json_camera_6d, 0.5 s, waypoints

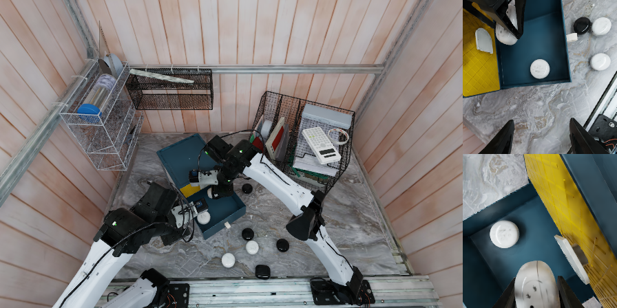R -59 134 804, -39 59 71, -5 -78 62, 41. L -146 202 679, 25 22 94, 44 84 -31, 58. Camera 888, 0 -63 -78
{"right": {"position": [-0.059, 0.134, 0.804], "rotation": [-0.919, -0.207, -0.337, -0.050, -0.783, 0.619], "gripper": 0.041}, "left": {"position": [-0.146, 0.202, 0.679], "rotation": [0.863, -0.491, -0.120, 0.437, 0.844, -0.311], "gripper": 0.058}}

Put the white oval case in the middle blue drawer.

{"right": {"position": [-0.074, 0.174, 0.830], "rotation": [-0.909, -0.218, -0.355, -0.058, -0.776, 0.628], "gripper": 0.036}, "left": {"position": [-0.146, 0.201, 0.679], "rotation": [0.863, -0.493, -0.112, 0.438, 0.840, -0.320], "gripper": 0.057}}
